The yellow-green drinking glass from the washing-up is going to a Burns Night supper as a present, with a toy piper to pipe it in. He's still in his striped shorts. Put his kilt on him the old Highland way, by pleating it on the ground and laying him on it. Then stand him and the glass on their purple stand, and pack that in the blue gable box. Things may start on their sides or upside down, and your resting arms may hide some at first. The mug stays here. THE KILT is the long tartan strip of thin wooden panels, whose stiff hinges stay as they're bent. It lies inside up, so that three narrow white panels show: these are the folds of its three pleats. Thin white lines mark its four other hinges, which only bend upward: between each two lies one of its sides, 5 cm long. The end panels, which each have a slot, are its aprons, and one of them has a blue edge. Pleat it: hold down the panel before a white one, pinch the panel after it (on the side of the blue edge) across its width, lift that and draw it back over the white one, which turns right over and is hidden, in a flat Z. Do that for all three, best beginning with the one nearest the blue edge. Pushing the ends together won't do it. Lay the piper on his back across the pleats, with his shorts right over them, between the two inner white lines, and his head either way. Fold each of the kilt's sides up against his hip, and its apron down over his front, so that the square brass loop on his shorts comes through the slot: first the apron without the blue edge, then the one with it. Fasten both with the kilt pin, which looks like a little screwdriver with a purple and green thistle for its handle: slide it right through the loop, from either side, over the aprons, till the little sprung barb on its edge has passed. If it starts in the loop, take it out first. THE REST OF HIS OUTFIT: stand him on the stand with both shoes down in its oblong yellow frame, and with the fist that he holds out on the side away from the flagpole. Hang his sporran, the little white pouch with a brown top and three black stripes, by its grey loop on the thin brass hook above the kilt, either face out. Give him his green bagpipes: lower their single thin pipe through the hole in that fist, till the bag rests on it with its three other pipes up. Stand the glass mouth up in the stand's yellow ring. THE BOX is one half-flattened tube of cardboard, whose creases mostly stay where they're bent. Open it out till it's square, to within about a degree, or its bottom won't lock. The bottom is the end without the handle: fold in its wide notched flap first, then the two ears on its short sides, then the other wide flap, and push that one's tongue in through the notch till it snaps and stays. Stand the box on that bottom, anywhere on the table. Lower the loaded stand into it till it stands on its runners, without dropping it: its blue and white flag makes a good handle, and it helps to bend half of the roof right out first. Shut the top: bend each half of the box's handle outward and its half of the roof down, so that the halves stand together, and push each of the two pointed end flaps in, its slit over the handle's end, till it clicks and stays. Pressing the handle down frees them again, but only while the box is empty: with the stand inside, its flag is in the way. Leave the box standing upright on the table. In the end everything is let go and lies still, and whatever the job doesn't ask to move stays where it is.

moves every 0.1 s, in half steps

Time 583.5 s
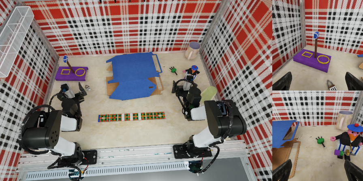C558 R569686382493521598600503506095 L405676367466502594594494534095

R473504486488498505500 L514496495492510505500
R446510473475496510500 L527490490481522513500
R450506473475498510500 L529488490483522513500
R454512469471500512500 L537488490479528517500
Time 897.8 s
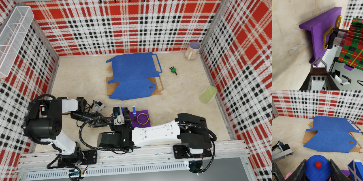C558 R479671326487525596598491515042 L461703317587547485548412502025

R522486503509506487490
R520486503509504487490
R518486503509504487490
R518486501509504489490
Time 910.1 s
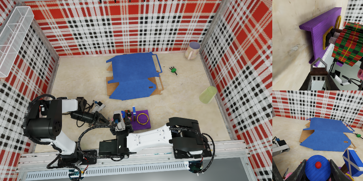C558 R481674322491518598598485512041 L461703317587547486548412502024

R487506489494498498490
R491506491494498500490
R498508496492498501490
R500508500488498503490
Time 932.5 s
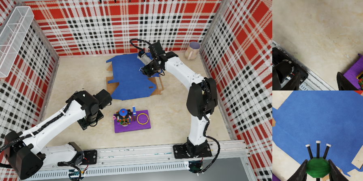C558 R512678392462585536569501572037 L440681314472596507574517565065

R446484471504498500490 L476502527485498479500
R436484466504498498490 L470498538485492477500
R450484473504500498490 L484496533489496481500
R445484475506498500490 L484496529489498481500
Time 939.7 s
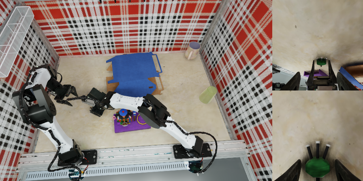C558 R434715345448584513527501596061 L407695350539591487529501596065

R500502506
R500498506
R500500506
R502502504
R500500504
R502500504
R502500504
R502500504
R500500504
R502500504
R500500504
R502502504
R510472505502504498500
R520444503504504496500
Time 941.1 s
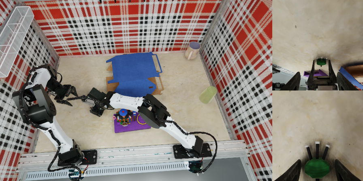C558 R434715345448584514527501596061 L407695350539591487529501596065

R522436503504504496500
R538414504502510496533
R552396507502516496533
R561380514504524498517
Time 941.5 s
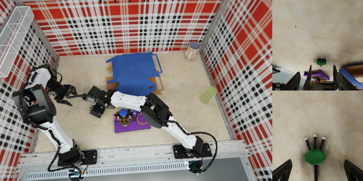C558 R438709346451586515530500595094 L407695350539591487529501596065

R569382516506530498500
R571394516508534499500
R560426510506528496500
R560430510506530496500
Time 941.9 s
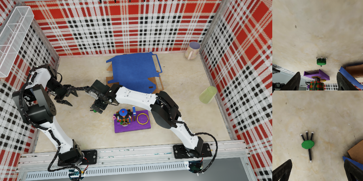C558 R445695348453585525542497591094 L407695350539591487529501596065

R563426512506532496500
R573414513508534497500
R561420512508528499500
R563412514510530501500 L520504499500500498500
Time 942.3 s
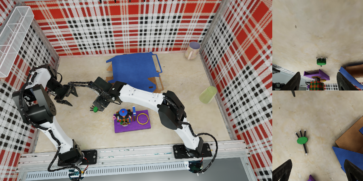C558 R451686350457584533553494585094 L407695350539591488529501596065

R567416514510532501500 L540510496502498498500
R575412515510536499500 L556514495
R565424512508530499500 L550516495500496498500
R575426513508532499500 L548518501502494498500
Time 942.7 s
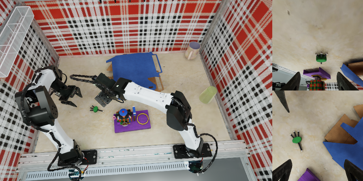C558 R458677352461582541564491577094 L415695348540591487530500595065

R585430513510536497500 L546522499502492498500
R593428512510538497500 L552524495500494500500
R603428512514540503500 L558522498
R609434515518542505500 L558522500502494500500
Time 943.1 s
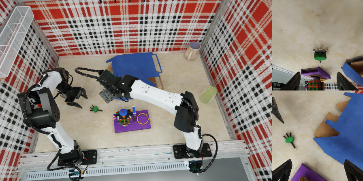C558 R469669354468581550575489566094 L423697347540591487530500595065

R603444516518540507500 L552524497502492500500
R597452518518538507500 L550522497500492500500
R597462516518536507500 L548522499500492500500
R605470513518536505500 L550522499502492500500
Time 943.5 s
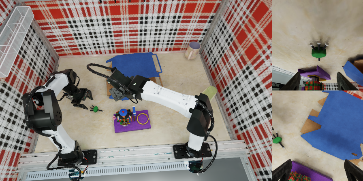C558 R483665356477578558584486552094 L431699346540591487529500596065

R584472509516530505500 L540520498502494498500
R581468511518530507500 L522516501502494498500
R585470511518532507500 L508512506502494500500
R604476508518534505500 L504512502
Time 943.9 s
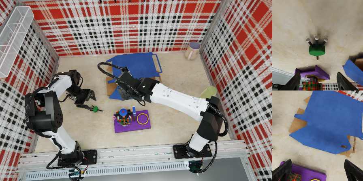C558 R495665356484575564590485541094 L434700346540591489528499596065

R586474509516530505500 L504512500
R586472509518530505500 L500510498
R588476509518530505500 L496510498498498502500
R604482506518534501500 L494508498
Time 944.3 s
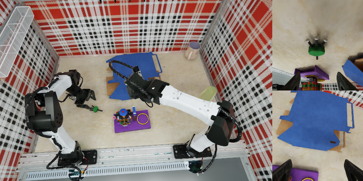C558 R507664357491572569595484528094 L434700346540591489527499596065

R586478505516528503500 L494508498498500504500
R586476505516530503500 L494508498
R592480506516530501500 L496508498
R608486505516534501500 L494508498
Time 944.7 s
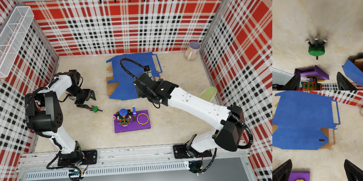C558 R519662358500569573597484516094 L434700346540591489527499596065

R588484503516528501500 L494508498
R586482501516528501500 L494508498
R590484502516530499500 L494508498
R606488503516534499500 L494508498
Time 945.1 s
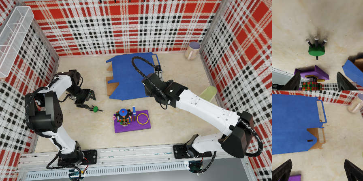C558 R531662359508566575599484503094 L434700346540591489527499596065

R586486501514528499500 L496508498
R586486499516528499500 L496508498
R590488500516530499500 L498508498
R606492499514534497500 L498508498
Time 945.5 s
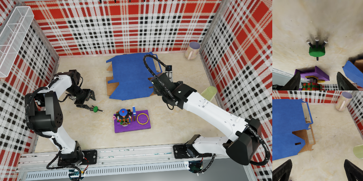C558 R545661360520562576598485487094 L434700346539591489528500596065

R584488497514528497500 L498506498
R582486497514526497500 L498506498
R586490497514526495500 L500506498
R604494498512530493500 L500506498
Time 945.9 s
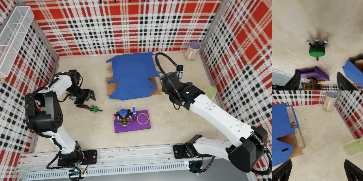C558 R556661360528560575596487475094 L434700346539591489528500596065

R580492497511522491500 L500506498
R576498497513522491500 L498506498
R580506497514526493500 L498506500
R594512496514530493500 L498506498
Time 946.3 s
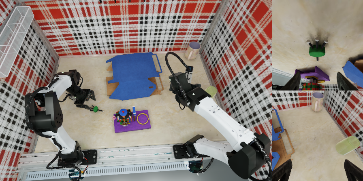C558 R568663361537557573592486463094 L434700346539591489528500596065

R596516498518536495500 L500506498
R590520500522538495500 L500506498
R578520501522534495500 L500506498
R574528503520534495500 L500506498
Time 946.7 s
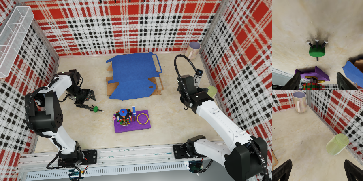C558 R581669361550553568584488448094 L434700346539591489528500596065

R572532504522536495500 L500506498
R572540504520536493500 L498506500
R574546503520538493500 L498506500
R578540501524540494500 L500506498
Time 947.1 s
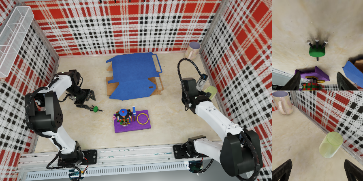C558 R592678361562550561574488434094 L434700346539592489528500596065

R572532500526538494500 L500506498
R566524500526534494500 L500506498
R556516499524530494500 L500506500
R548510499522526495500 L500506500
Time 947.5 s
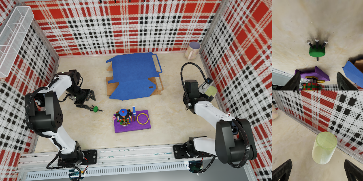C558 R601685362571545555564492423094 L434700346539592489528500596065

R540506496520524495500 L500506500
R534504494516520495500 L500506500
R531504490514518495500 L500506498
R527506488510516495500 L500506498
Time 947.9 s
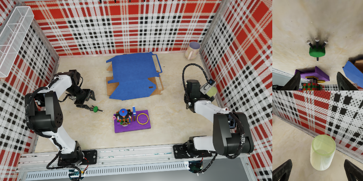C558 R605687364574542552559497419094 L434700346539592489528500596065

R521502485508514495500 L500506500
R515500485506512494500 L500506500
R511498485504510494500 L500506500
R509496487502508494500 L500504500
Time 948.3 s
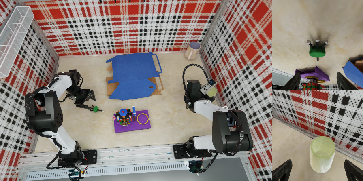C558 R606687364576540552557499418094 L434700346539591489528500596065

R505494490502504496500 L500504500
R502492494 L498504500
R500490496500502496500
R502490496
R502490494
R502490494
R502490496
R502490494
R502490494
R502490496
R502490494
R502490494
R502490494
R502490494
R502490496
R502490494
R521502491500508494500 L498524496
R539514488500514492500 L496548494498498500500
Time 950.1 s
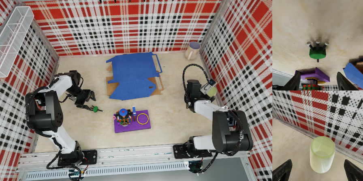C558 R607687364576540551556498417094 L434702345539591488528501596065

R540528498500510494500 L502558492
R534540506498504498500 L508552500
R523538511 L513538509506498498500
R521534515 L517532513506496494500
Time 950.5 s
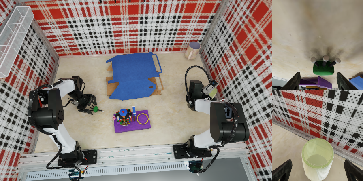C558 R612692365579540547553496415094 L434711343539591486527503596065

R519532513 L519528511506498494500
R519530511 L519524509504498494500
R511520509 L515512509504498494500
R509516509 L513504509504498494500
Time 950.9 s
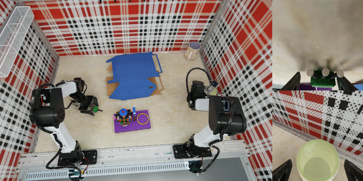C558 R616696367579539548553496415094 L435715343539591487526502596065

R508518506 L512498507
R508518502 L512498505
R504514500 L506494504502500498500
R502508498 L502490506
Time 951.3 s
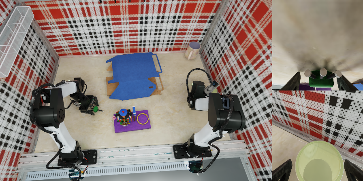C558 R617697368578539548554497416094 L435715343540591488526501596065

R500508496 L498488508502500502500
R498506496502500502500 L498488508
R498502498 L498488508
R498502498 L498488508
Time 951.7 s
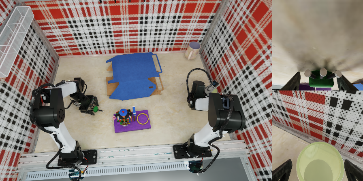C558 R617697369578539549554498416094 L435715344539591488526501596065

R498502498 L498488508
R498502496 L500488506
R498502496 L500490504
R498502498 L502492500
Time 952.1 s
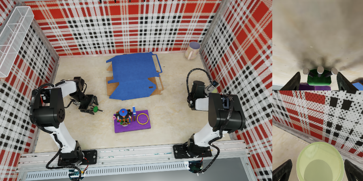C558 R617697369578539549554498416094 L435714344539592488526501596065

R498502496 L502494500
R498502496 L502494502
R498502496 L502494502
R498502498 L502494502
R498504496 L502494502
R498502498 L502494502
L502494502
L502494502
L502494502
L502496502
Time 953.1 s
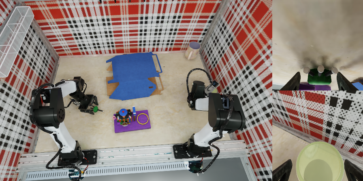C558 R617697368578539549554498416094 L435714344539591488526501596065

L502496502
L502496502
L502496502
L502496502
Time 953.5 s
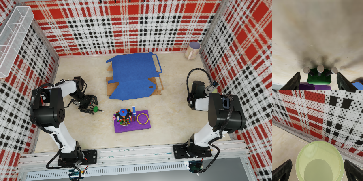C558 R617697368578539549554498416094 L435714344539591488526501596065

L502496500
hold
hold
L502496500
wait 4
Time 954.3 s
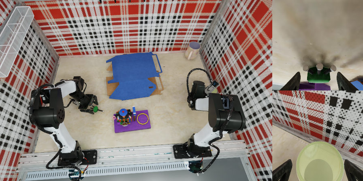C558 R617697368578539549554498416094 L435713345539592489526501597065

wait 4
R500500500500502498492 L500502498500500498492
R500500500500502498492 L500502500500500498492
R502500498500502498484 L500502498500500498484
R502500498500502498484 L500502498500500498484
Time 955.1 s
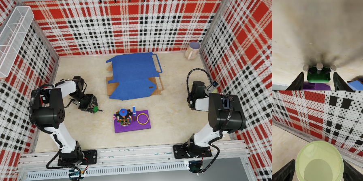C558 R617697368578539549554498416077 L435713345539592489526501596049

R502500498500502498484 L500502498500500498484
R502500498500502498484 L500502498500500498484
R504500498500502498484 L500502498500500500484
R504500498500502498484 L500502498500500500487
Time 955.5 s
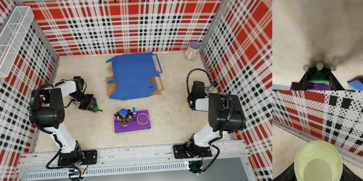C558 R617697368578539549554498416066 L435713345539591489526500597037

R502500498500502498492 L500502498500500500492
R502500500500502498492 L500502498500500500492
R502500500500502498492 L500502500500500500492
hold
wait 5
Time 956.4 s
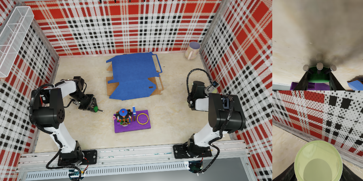C558 R617697368578539548553498415066 L435713345539591489526500597037

R503456514512502503490 L500472500500502500490
R500412532524502505490 L500444502
R494404530519502511490 L504426500504508498490
R486414525513500517490 L508420500508510499490
